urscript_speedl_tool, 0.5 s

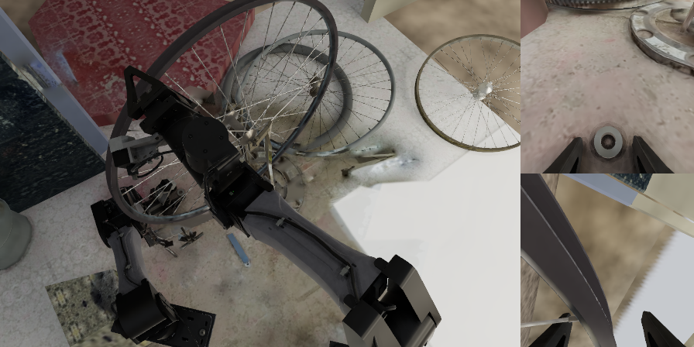R -182 429 347, -61 -15 78, -22 -91 -34, 66. L -306 1181 442, 62 47 63, 71 0 -70, 48. Camera 1194, 0 91 41, 100 0 0

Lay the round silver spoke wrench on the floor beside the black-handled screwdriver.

speedl(in_tool([0.000, 0.000, 0.000, 0.00, 0.00, 0.00]), a=5) # right
rq_move(121) # right
speedl(in_tool([0.000, 0.001, 0.000, -0.01, 0.00, 0.00]), a=5) # left
rq_move(170) # left
